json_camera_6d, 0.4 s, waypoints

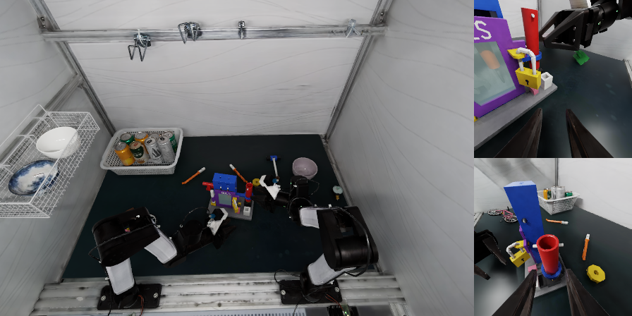R 75 142 883, -86 -14 48, 44 -66 60, 41. L -25 259 859, 80 -21 56, 57 55 -61, 33. Camera 879, -1 -65 -76
{"right": {"position": [0.075, 0.142, 0.883], "rotation": [-0.238, -0.737, -0.633, 0.442, -0.662, 0.605], "gripper": 0.041}, "left": {"position": [-0.025, 0.259, 0.859], "rotation": [0.180, -0.808, -0.561, 0.574, 0.549, -0.607], "gripper": 0.033}}

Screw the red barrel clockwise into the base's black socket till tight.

{"right": {"position": [0.081, 0.140, 0.877], "rotation": [-0.243, -0.718, -0.652, 0.439, -0.681, 0.586], "gripper": 0.042}, "left": {"position": [-0.025, 0.259, 0.859], "rotation": [0.181, -0.808, -0.561, 0.575, 0.549, -0.607], "gripper": 0.033}}
